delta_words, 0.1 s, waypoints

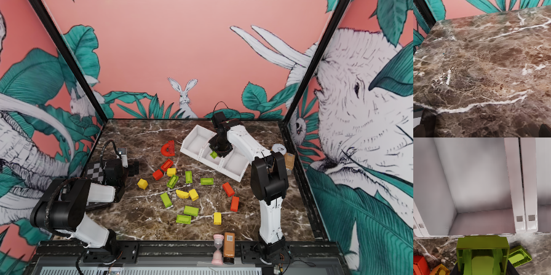R 56 761 526, -17 97 19, 69 26 -67, 30. L -397 805 504, -21 42 88, 97 20 14, 91. Camera 887, 1 77 63, 100 -1 0

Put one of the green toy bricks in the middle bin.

R away 40 tipaway 1 ccw 3 close 30
